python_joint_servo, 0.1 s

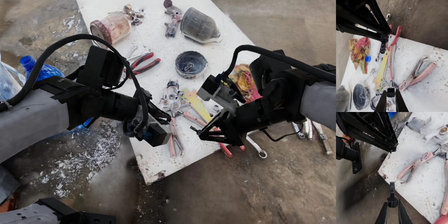R joints 15 90 57 -52 -50 -38, 230 -53 124, -14 76 -64, 78 -31 -54, 13. L joints -19 80 47 -28 41 102, 261 46 125, 14 -74 -65, -70 39 -60, 11. Camera 54 -7 562, 46 10 -88, 11 -99 -5
right.servo_j([0.265, 1.567, 0.999, -0.916, -0.866, -0.668])
right.gripper.move(0.013)
left.servo_j([-0.329, 1.393, 0.819, -0.487, 0.721, 1.780])
left.gripper.move(0.011)

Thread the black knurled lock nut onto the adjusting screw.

right.servo_j([0.278, 1.583, 1.025, -0.902, -0.867, -0.653])
right.gripper.move(0.000)
left.servo_j([-0.369, 1.396, 0.860, -0.462, 0.732, 1.848])
left.gripper.move(0.000)
